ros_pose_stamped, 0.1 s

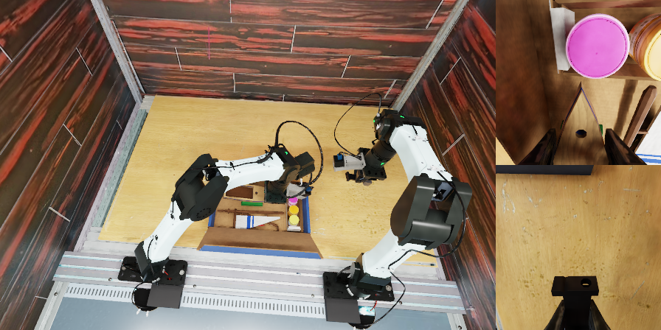R 302 -312 148, -1 13 -99, 100 3 0, 20. L 269 -45 49, 15 8 -99, -99 -1 -15, 46. Camera -159 16 883, 55 3 -84, 7 -100 1
right_pose: {position: {x: 0.3024, y: -0.3115, z: 0.1484}, orientation: {x: -0.695, y: -0.716, z: -0.043, w: 0.046}}
right_gripper: {position: 0.0197}
left_pose: {position: {x: 0.2686, y: -0.0449, z: 0.0488}, orientation: {x: -0.710, y: 0.699, z: -0.023, w: 0.082}}
left_gripper: {position: 0.0458}

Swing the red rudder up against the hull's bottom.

right_pose: {position: {x: 0.3022, y: -0.3115, z: 0.1484}, orientation: {x: -0.695, y: -0.716, z: -0.043, w: 0.046}}
right_gripper: {position: 0.0062}
left_pose: {position: {x: 0.2677, y: -0.0452, z: 0.0493}, orientation: {x: -0.710, y: 0.703, z: -0.021, w: 0.011}}
left_gripper: {position: 0.0283}
